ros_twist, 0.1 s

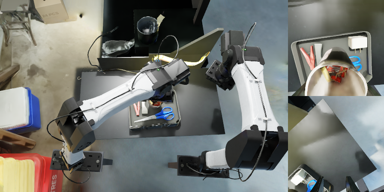R 313 -279 165, 13 -10 -99, -56 -83 1, 33. L 254 -50 141, 17 -3 -99, 3 -100 3, 70. Camera 0 -5 876, 32 0 -95, 5 -100 1

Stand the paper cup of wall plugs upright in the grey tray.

right_twist: {linear: {x: 0.000, y: 0.000, z: 0.000}, angular: {x: 0.00, y: 0.00, z: 0.00}}
right_gripper: {position: 0.034}
left_twist: {linear: {x: 0.006, y: -0.011, z: -0.077}, angular: {x: 0.10, y: 0.09, z: 0.02}}
left_gripper: {position: 0.069}
